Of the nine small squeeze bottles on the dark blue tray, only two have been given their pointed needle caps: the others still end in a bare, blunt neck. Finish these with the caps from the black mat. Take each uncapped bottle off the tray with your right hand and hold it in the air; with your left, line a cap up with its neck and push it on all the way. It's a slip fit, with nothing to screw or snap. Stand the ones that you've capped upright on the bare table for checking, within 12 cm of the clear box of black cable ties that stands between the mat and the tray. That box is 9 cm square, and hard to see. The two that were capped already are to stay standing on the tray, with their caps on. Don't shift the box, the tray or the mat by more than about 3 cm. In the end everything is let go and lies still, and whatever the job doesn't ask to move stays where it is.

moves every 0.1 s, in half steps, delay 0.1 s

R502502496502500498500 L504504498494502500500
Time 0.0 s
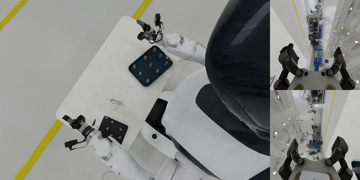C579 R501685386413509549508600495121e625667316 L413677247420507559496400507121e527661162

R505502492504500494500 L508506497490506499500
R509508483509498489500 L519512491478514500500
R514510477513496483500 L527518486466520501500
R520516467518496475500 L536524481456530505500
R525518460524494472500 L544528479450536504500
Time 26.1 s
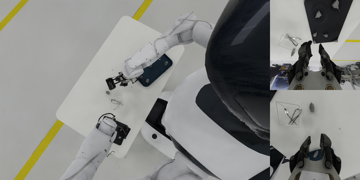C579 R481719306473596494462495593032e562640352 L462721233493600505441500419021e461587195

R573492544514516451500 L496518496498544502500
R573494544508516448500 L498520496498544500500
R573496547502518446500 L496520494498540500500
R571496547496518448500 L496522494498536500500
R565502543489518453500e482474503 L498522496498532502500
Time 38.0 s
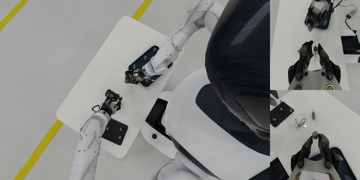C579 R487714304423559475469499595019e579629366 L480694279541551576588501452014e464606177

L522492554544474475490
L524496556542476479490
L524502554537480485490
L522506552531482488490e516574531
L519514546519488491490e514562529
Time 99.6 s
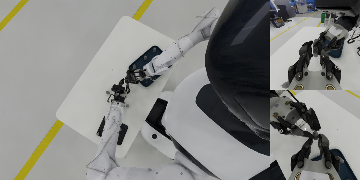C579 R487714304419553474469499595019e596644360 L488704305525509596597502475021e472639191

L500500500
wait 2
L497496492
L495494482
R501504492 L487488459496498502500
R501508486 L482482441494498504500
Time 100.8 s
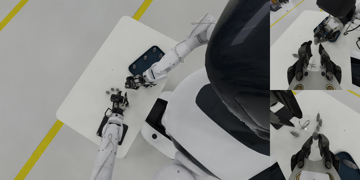C579 R486720292419553474469500595019e592651354 L483705279515544589598502483021e472621168

R501548428496502498490 L487510409445486506505
R500548442 L484508415447484506500e526462448
R500546450 L486510415448484504500e523472460
R498546468 L488510417448484502500
R496544478 L488510417448486502500
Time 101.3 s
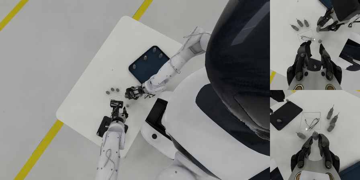C579 R485731279419553474470502595019e586659345 L480710255503583556600500496025e475611157

R495538490 L486510417448486500500
R496530494 L486512417446484498500
R500520498 L486512421448486498500
R500514498 L489512427450488496500
R500508498 L489510437458488497500
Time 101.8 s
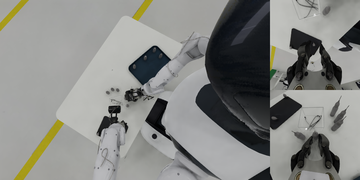C579 R484737277420553474470502595019e584662341 L478714232500600510600499509025e474609159

R502506498 L490508451466490497500
R502504498500500498515 L493506465478494498500e495512512
R502504500500500498515 L493504479486496499500e500512506
R502504500500500500513 L499504490494498500500
hold
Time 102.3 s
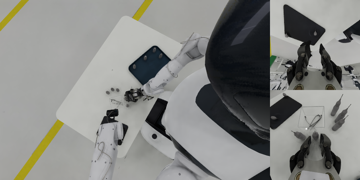C579 R484737277420553474470502595032e584662341 L476716224502600491599500514025e471611163

hold
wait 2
R504490500 L498502502
R508480503 L498506502
R516452507 L498514500
R519432513 L500522500
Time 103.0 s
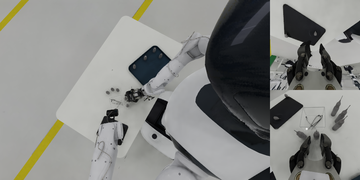C579 R486734277420554474470502595033e586660343 L476717225501600492599500514025e471612163

R523412514 L500532498
R527408516 L500538498
R532416526500504500507 L500542496
R535430539500510500508 L502542496
R547450572502522502505 L502538496
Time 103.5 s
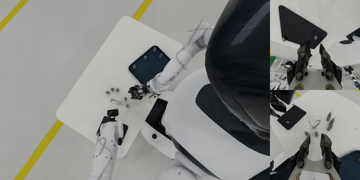C579 R494714281420554476473503596039e595652353 L476726225501600492599500514025e470616166

R557466594502532502500 L502536496
R566488609502536500500 L500530496
R566496611502538498500e594472507 L502526496
R568502615502540498500e592472501 L500520498
R568502613500540500500 L502516498
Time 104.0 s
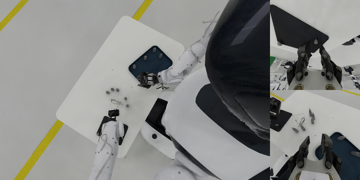C579 R508709307415553502504501600040e612645357 L476733224501600492599500515025e470619169

R570506611500540498500 L500512498
R568502613502538498500 L502508498
R566502611502538498500 L500504498
R566504613504538498500e553466494
R559514603504534498500e543478489
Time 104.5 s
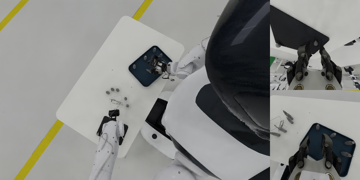C579 R524709334421553531537501593040e626637357 L476734224501600492599500515025e470620170

R555524596502534498500
R535542575502524498500
R518552555502516498500
R502552530500508500500
R493546516
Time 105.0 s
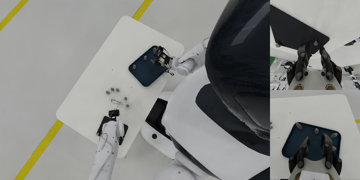C579 R531721351429554545554500584040e631638355 L476734224501600492599500515025e470620170

R489530507
R492518505
R494506504
hold
hold
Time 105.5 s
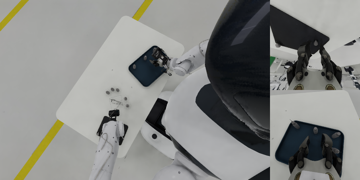C579 R530724352429553545554500584040e629641353 L476734224501600492599500514025e470620170

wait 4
R496508502 L500504502
R492514505 L502508502
R481528511 L502516502
R475536514 L500520500
R481526511 L500514500
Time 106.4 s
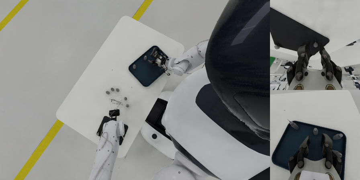C579 R527729354428553545554500584040e627644352 L476737225501600492599500514025e470621171

R483522509 L500510500
R483522509 L500510500
R485520509 L500510500
R489514507 L500508500
R492512505 L500506500
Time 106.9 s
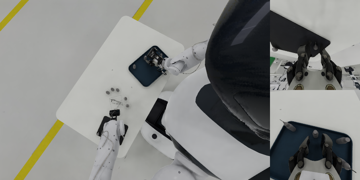C579 R523734356428553545554500584040e624648350 L476739225501600492599500514025e470623172

R492512505 L500504498
R492512503 L500504500
R494510504e499512488 L500504500
R494508504e501512488 L500504500
R496508504 L500504500
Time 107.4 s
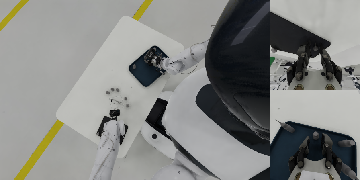C579 R521736357428553545553500585040e623650349 L476741225501600492599500514025e470623173

R498506502500502498460 L500504500500500498474
R500502502500500498460 L500502500500500498474
R500498502502500500473 L500500500500500500485
R500500500500500500482 L500500500500500500487
R502500500500500500482 L500500500500500500487
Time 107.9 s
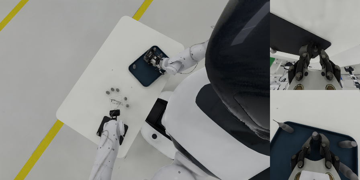C579 R521737357429553546554500584019e623651349 L476741224502600492599499514014e470623172

R502500500500500500482 L502500500500500500487
L502500500
L502500500
R502492500 L500488500
R500484500 L500478500
R496466496500498500490 L496450502
R493452491500496500490 L496428506504500502490
R476444468502484502490 L496404526516504503490
R462446449502474502490 L499392538524506504490
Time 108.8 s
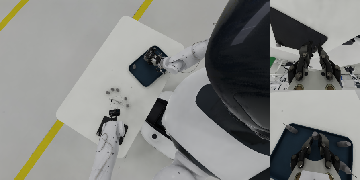C579 R519729354426553542549500587019e623647351 L477728226502600495599499512014e471617167

R451458430500466500490 L500396560536508505490
R444464422500460500490 L501406572544510505490
R440470417500460502490 L504424579548512506490
R440474419500460502490e476508504 L504436583552514504490
R440474417500460502490 L506446583552514502490
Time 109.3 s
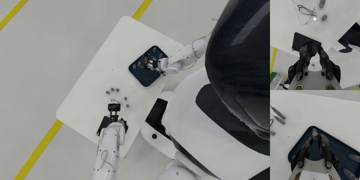C579 R507721333417554514517500599019e619645355 L479706246501594534600499501014e476609156

R440474417500460502490 L506452579552512500490
R440474417500462502490 L508462577554512498490
R440476421502462502490 L505468575554512496490
R445478430502466502490 L505478571552512496490
R452480440500472502490 L509482573553512494490e492542521
